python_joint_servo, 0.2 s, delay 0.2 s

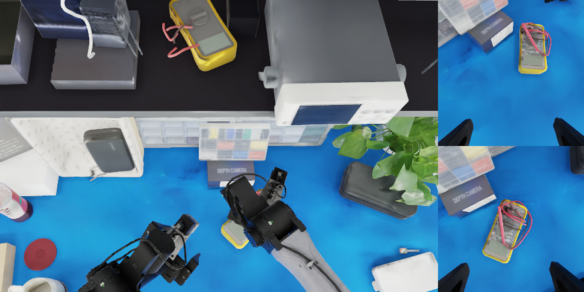R joints 34 74 72 -73 24 57, 245 -140 209, 41 -19 -89, -43 -90 -1, 92. L joints -48 46 44 -44 -2 -3, 178 50 187, 48 -47 -74, -69 -72 1, 91. Camera 4 3 1082, 43 -5 -90, -2 -100 4
right.servo_j([0.596, 1.285, 1.261, -1.275, 0.414, 0.988])
right.gripper.move(0.092)
left.servo_j([-0.832, 0.811, 0.770, -0.772, -0.026, -0.059])
left.gripper.move(0.091)

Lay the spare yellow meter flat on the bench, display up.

right.servo_j([0.664, 1.182, 1.376, -1.347, 0.534, 0.871])
left.servo_j([-0.952, 0.782, 0.600, -0.445, -0.176, -0.143])
left.gripper.move(0.092)
